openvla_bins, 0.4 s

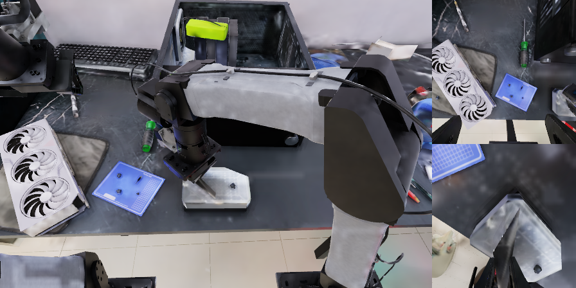R -46 72 539, 0 63 77, 68 -56 46, 17. L -283 -93 411, -2 20 98, 100 -5 4, 92. Camera 564, 1 -63 -77

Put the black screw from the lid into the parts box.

159 127 127 129 128 128 0 155 141 137 117 130 129 231
